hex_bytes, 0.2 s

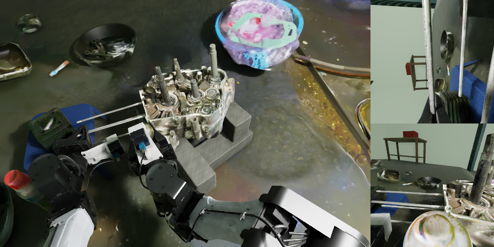R -143 496 339, -38 -5 92, 92 -8 38, 45. L -311 517 370, -8 9 99, 3 100 -8, 6. Camera 738, -6 81 59, 100 8 0

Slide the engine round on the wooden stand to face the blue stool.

8027FD80880080080094A7F57FF810809806804FA1
